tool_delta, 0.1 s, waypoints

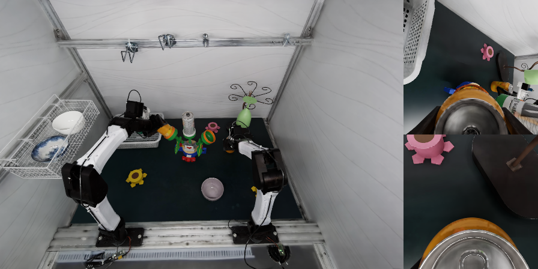R 182 815 614, -1 79 62, 100 -1 3, 66. L -214 629 591, 46 68 58, 76 -64 14, 66. Camera 882, 0 76 65, 100 0 0

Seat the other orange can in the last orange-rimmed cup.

R508501498500503500460 L500500500500499500460
